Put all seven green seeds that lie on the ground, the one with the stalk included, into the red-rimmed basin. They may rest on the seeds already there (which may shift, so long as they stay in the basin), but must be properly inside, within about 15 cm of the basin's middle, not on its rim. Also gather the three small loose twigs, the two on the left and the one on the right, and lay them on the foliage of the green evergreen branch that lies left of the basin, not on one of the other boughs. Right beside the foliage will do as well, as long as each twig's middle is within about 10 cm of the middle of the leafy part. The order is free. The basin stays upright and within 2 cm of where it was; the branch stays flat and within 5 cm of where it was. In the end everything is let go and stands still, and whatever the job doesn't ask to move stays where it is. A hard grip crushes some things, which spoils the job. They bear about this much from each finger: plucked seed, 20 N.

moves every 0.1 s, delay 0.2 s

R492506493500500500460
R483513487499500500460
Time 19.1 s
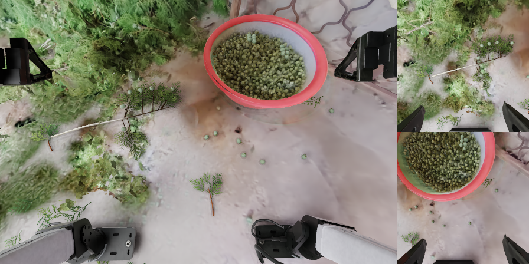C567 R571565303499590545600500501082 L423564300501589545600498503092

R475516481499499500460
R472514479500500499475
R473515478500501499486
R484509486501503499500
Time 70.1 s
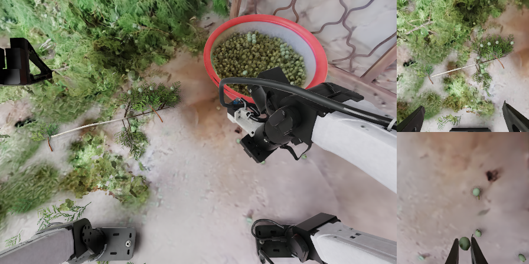C567 R534615289490599511578501563013 L423564300501589545600498503092

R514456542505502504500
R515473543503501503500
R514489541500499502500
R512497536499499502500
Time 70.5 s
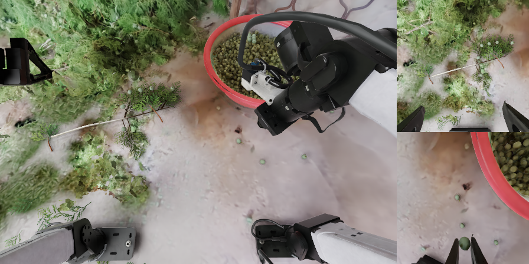C567 R539599302488597521581498558013 L423564300501589545600498503092

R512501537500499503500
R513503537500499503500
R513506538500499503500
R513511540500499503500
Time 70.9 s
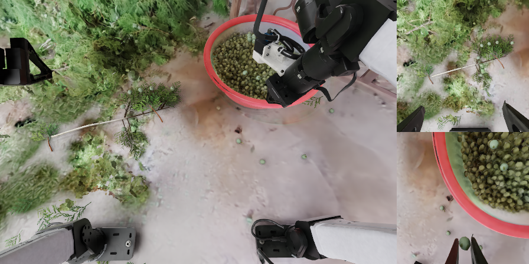C567 R544597314487597523583498556013 L423564300501589545600498503092

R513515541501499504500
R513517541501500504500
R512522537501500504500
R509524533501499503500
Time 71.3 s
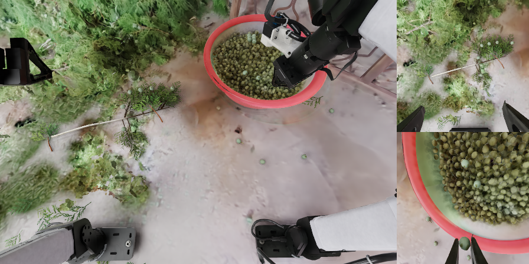C567 R550599329486596525584498554013 L423564300501589545600498503092

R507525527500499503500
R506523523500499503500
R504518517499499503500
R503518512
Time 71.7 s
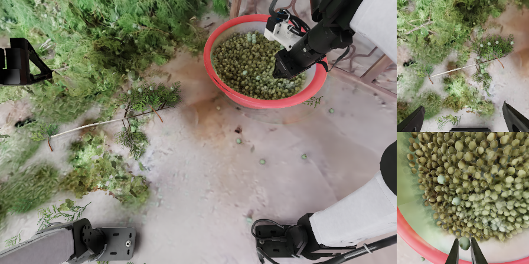C567 R553604337485595527584498554013 L423564300501589545600498503092

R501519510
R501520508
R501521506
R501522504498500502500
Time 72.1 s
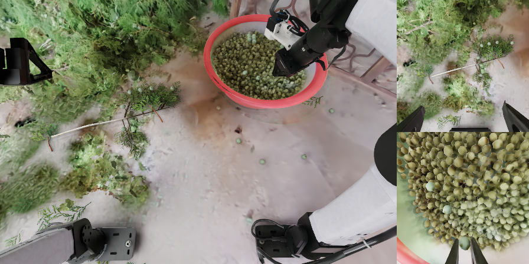C567 R554606340484595528584498554013 L423564300501589545600498503092

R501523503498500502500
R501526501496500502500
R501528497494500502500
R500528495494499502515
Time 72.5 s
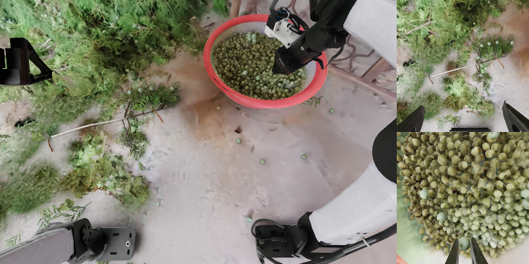C567 R555607343484594532585496553013 L423564300501589545600498503092

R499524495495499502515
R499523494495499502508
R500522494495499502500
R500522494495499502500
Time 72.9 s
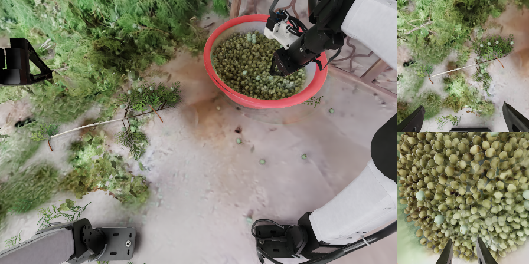C567 R555608343484594531585497553027 L423564300501589545600498503092

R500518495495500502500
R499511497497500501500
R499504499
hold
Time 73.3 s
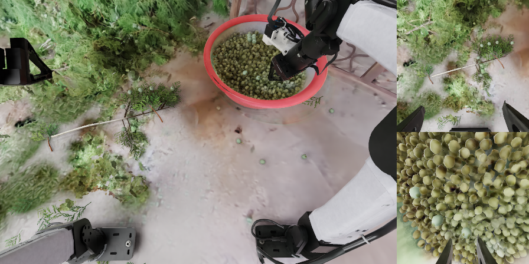C567 R555613341482595527584500554027 L423564300501589545600498503092

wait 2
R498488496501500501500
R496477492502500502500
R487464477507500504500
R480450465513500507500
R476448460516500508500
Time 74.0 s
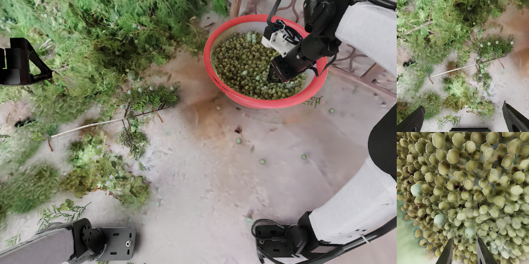C567 R554613338481595525584503554027 L423564300501589545600498503092

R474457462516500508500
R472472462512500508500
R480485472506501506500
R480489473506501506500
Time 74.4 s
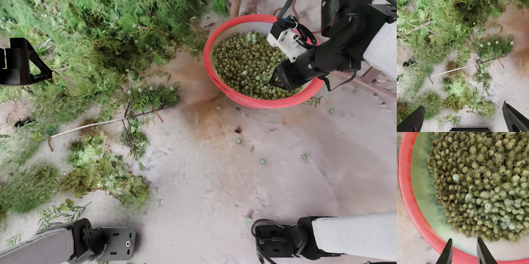C567 R547600324474587541584499555027 L423564300501589545600498503092

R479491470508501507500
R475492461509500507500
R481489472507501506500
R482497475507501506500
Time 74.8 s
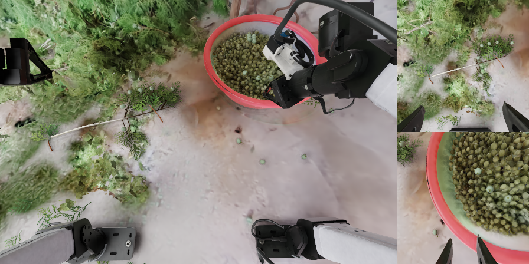C567 R542600316470583547583499555027 L423564300501589545600498503092

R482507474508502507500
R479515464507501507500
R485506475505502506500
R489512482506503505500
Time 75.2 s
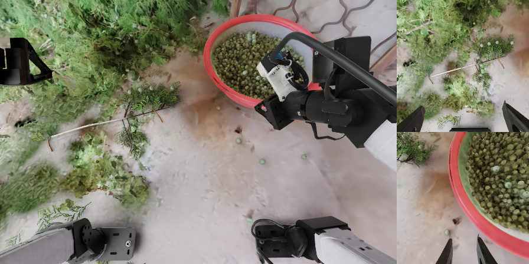C567 R536603307464577553583499556027 L423564300501589545600498503092

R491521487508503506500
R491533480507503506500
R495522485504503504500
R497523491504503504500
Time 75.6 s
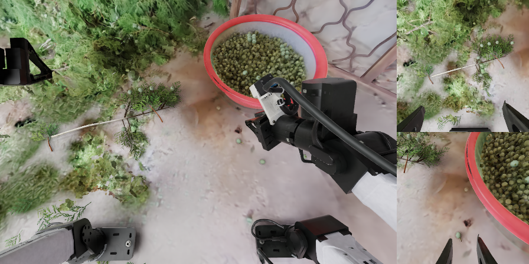C567 R532612300459569560582500557027 L423564300501589545600498503092

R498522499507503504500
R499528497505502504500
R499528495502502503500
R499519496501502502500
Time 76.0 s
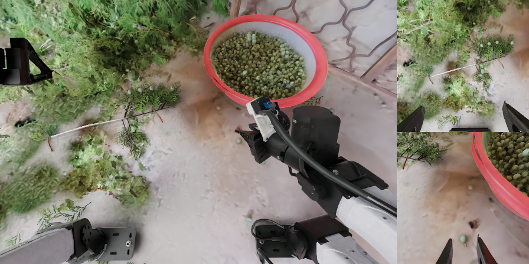C567 R531620300457561566583499556027 L423564300501589545600498503092

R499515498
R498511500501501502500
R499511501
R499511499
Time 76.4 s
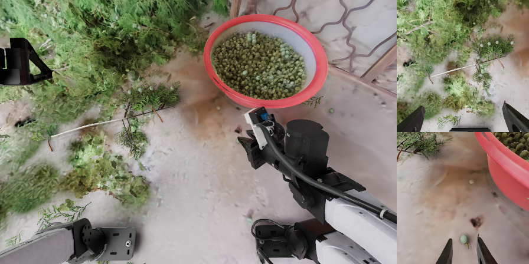C567 R531625300456559567583499555027 L423564300501589545600498503092

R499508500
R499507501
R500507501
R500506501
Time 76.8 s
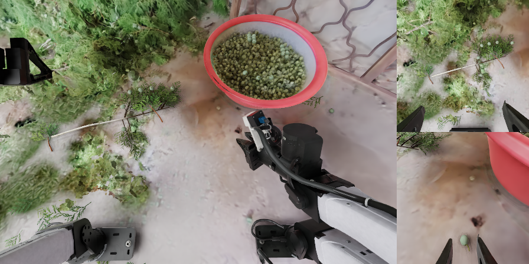C567 R531630300456560567583499555027 L423564300501589545600498503092

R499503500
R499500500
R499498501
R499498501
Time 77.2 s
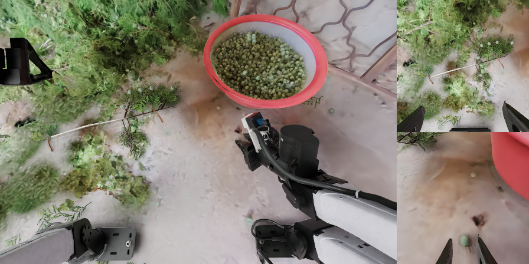C567 R531631300456560567583500556027 L423564300501589545600498503092

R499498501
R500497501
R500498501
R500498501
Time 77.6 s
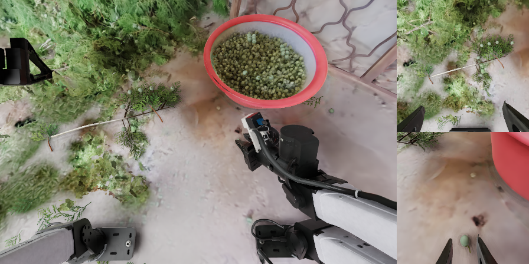C567 R531631300456560567583500556027 L423564300501589545600498503092

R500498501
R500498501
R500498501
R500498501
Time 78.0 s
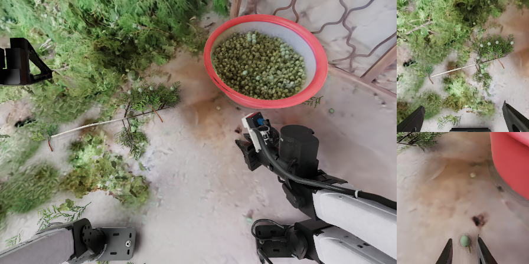C567 R531631300456560567584501555027 L423564300501589545600498503092

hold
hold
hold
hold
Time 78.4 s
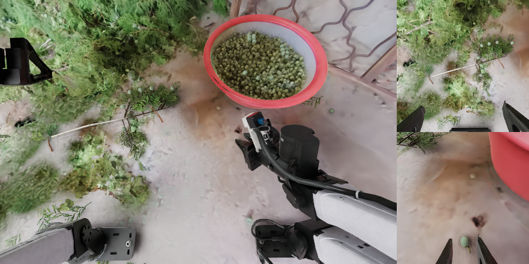C567 R530631300456559567584501555027 L423564300501589545600498503092

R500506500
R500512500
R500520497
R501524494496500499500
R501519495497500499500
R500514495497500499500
